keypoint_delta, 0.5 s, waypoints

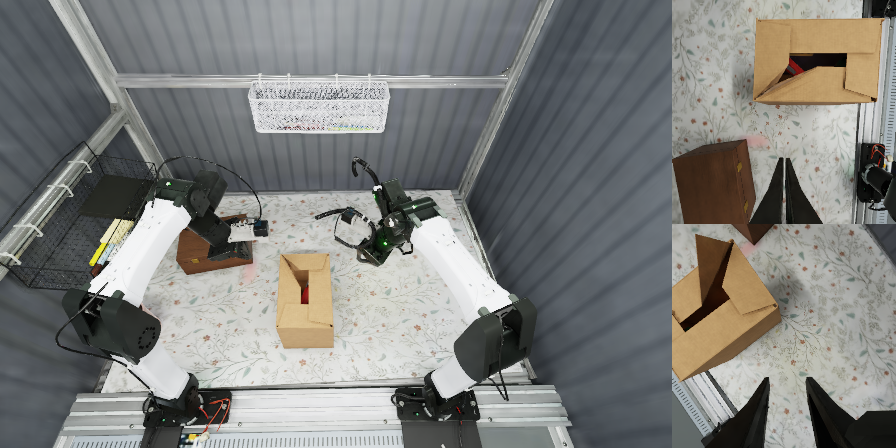R 77 653 439, -38 90 23, 55 2 84, 38. L -223 640 424, 40 92 2, 5 0 -100, 0. Camera 877, 0 77 64, 100 0 0

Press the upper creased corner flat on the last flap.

R542495492496497544551495533 L541504506499499501499499501
